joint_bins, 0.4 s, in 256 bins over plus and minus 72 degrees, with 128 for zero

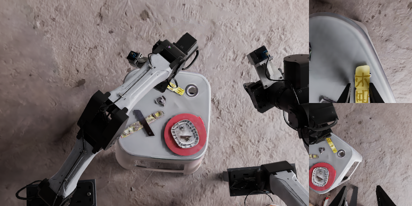R joints 6 61 65 -62 -10 -17, 256 -254 233, 50 23 -84, 42 -91 0, 47. L joints -46 144 124 -73 -8 -103, 343 -13 14, 6 14 -99, 83 -55 -3, 29. Camera 60 21 1065, 19 -2 -98, -8 -100 0

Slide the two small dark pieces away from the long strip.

153 140 125 134 142 150 129 129 113 118 127 124 140 119
